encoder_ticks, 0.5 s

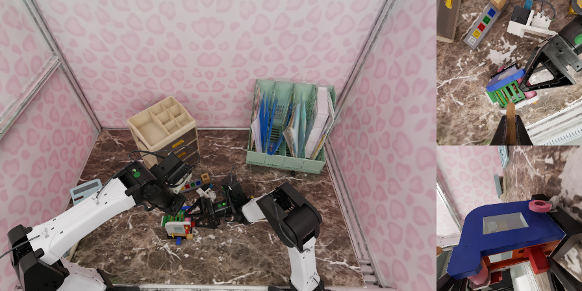R joints 36 115 47 33 -66 60, 234 47 86, -26 94 -23, 0 -23 -97, 91. L joints -44 86 83 -72 -4 -14, 230 92 211, 23 -13 -96, -51 -86 -1, 11. Camera -103 -57 912, 63 2 -77, 1 -100 -1
2454,3355,2582,2423,1292,2735,91,1544,3027,2997,1226,2001,1890,11

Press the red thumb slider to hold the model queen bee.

2453,3339,2575,2418,1298,2742,82,1544,3027,2997,1226,2001,1890,0
